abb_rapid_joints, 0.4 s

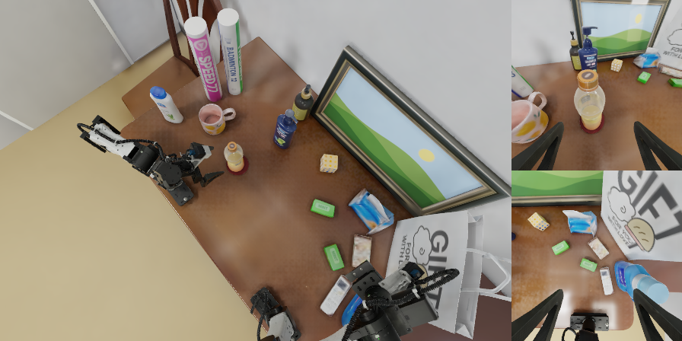R joints -13 78 99 -83 -7 -12, 279 -352 320, 48 1 -88, 2 -100 -1, 94. L joints -70 10 22 -44 -49 -27, 168 217 187, 89 -27 -35, -28 -96 3, 93. Camera 88 -95 1083, 18 21 -96, 77 -64 0
T_ROB_R: MoveAbsJ [-12.6,77.6,98.6,-83.4,-6.8,-11.8], vmax, fine, tool0;
T_ROB_R: g_MoveTo 94.0;
T_ROB_L: MoveAbsJ [-70.4,10.1,21.9,-44.1,-48.7,-27.0], vmax, fine, tool0;
T_ROB_L: g_MoveTo 92.6;

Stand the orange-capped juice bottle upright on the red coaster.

T_ROB_L: MoveAbsJ [-75.0,10.3,24.7,-51.1,-54.3,-31.6], vmax, fine, tool0;
T_ROB_L: g_MoveTo 94.0;
